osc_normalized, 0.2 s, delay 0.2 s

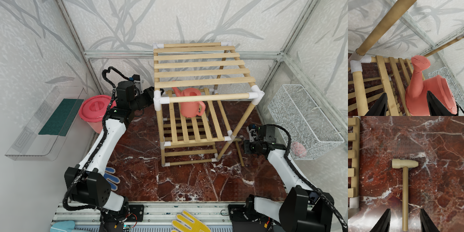R 301 -338 114, 53 1 -85, 1 -100 -1, 40. L 436 131 376, 72 -65 -24, -28 -59 76, 52. Camera -120 64 893, 63 -1 -78, 0 -100 1

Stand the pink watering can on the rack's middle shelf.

[0.000, 0.000, 0.000, 0.000, 0.000, 0.000, 0.17, 0.000, 0.000, 0.000, 0.000, 0.004, -0.004, -0.11]
